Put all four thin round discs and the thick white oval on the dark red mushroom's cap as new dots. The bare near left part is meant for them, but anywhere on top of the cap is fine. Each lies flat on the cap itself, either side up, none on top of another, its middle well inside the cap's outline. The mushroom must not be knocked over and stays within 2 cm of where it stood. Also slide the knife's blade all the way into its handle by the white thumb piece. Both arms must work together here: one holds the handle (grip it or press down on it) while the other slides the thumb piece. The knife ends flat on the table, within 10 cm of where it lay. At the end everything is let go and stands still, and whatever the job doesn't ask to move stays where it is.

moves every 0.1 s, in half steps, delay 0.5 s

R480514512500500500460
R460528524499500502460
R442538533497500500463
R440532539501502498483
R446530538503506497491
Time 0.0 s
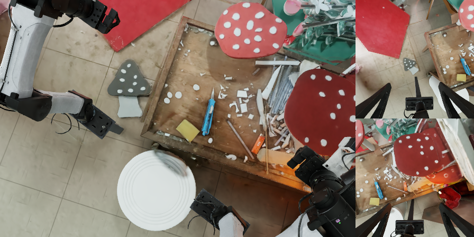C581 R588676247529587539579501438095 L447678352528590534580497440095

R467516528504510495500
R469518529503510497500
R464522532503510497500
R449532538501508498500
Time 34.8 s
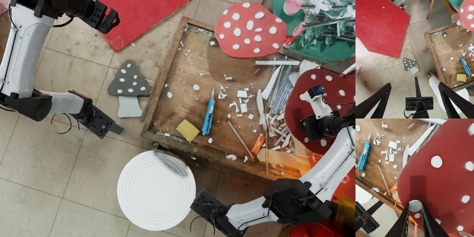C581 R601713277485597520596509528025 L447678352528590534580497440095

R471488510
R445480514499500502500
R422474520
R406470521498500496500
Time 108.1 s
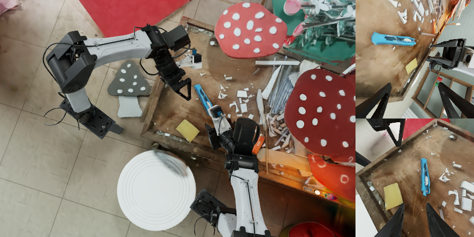C581 R528735280464574557588507546043 L504726303544565438539424447094

R499456517521500499500
R499456520521500499500
R501458521522500498500
R500456523524500499500
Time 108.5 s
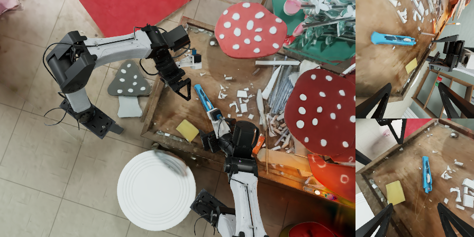C581 R528735278464574557588507546091 L504726303544565438539424448094

R501456524524500499500
R501460524521500499500
R501470521518500499500
R500482516510500500500
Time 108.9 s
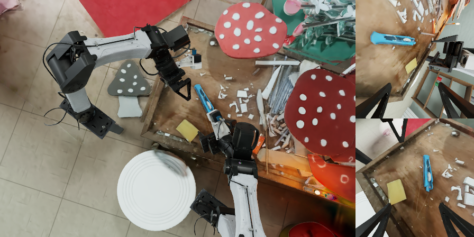C581 R528736277464574556588508546094 L504726303544565438538424448094

R500488510507500501500
R499494504
hold
hold
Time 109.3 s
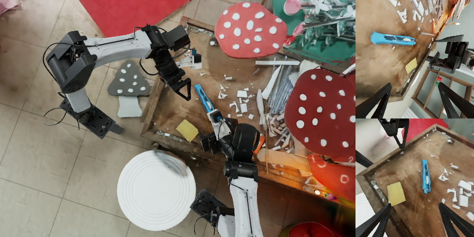C581 R528731279465570562589504546094 L504726303544565438538424448094

hold
hold
hold
hold
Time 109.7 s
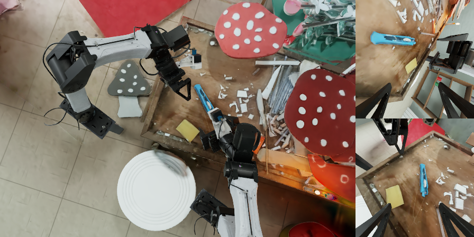C581 R528730280465569564589502546094 L504726303544565438538424448094

hold
hold
hold
hold
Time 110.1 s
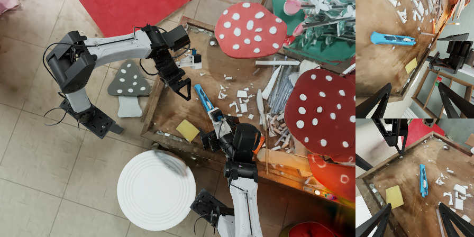C581 R528730280465568564589502546094 L504726303544565438538424448094

hold
hold
hold
hold
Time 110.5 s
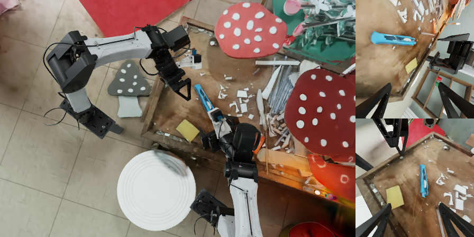C581 R528730280465568564589502546094 L504726303544565438539424448094

hold
hold
hold
hold
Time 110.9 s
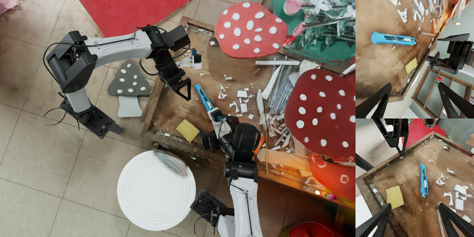C581 R528730280465568564589502546094 L504726303544565438539424448094

done
